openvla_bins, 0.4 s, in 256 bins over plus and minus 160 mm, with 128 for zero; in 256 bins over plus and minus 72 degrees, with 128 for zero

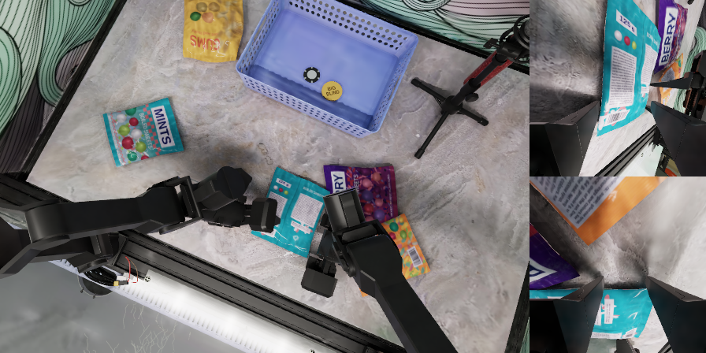R 112 144 732, -23 12 97, -35 92 -20, 48. L 1 92 721, 72 25 65, 67 -3 -74, 62. Camera 761, 0 -18 -98

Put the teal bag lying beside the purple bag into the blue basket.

128 128 128 128 128 128 145 130 127 122 127 134 124 186
